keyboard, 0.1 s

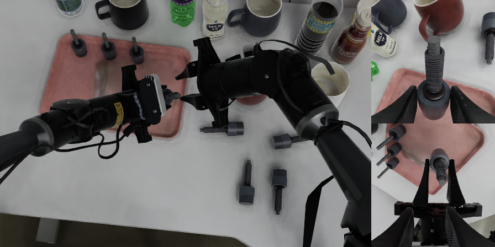R 1 730 331, -57 78 25, 23 45 -87, 29. L -46 835 356, 61 64 46, 21 43 -88, 32. Camera 950, 0 94 34, 100 0 0

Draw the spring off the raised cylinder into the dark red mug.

L> x14
